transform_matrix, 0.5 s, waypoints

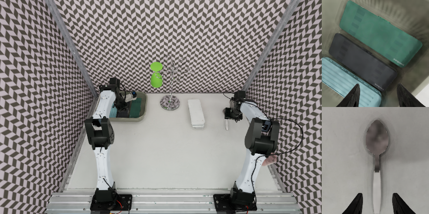R 480 -396 58, 31 -7 -95, -19 -98 1, 43. L 530 304 114, 33 -11 -94, -83 -50 -23, 52. Camera -117 57 897, 63 0 -77, 0 -100 0
right matrix: 0.931 -0.186 0.314 0.480 -0.173 -0.983 -0.068 -0.396 0.321 0.009 -0.947 0.058; gripper: 0.043
left matrix: 0.447 -0.833 0.326 0.530 -0.856 -0.504 -0.112 0.304 0.258 -0.229 -0.939 0.114; gripper: 0.052

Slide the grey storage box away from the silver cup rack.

right matrix: 0.931 -0.180 0.317 0.481 -0.169 -0.984 -0.063 -0.396 0.323 0.005 -0.946 0.059; gripper: 0.042
left matrix: 0.126 -0.975 0.183 0.487 -0.989 -0.138 -0.056 0.264 0.080 -0.173 -0.982 0.124; gripper: 0.051
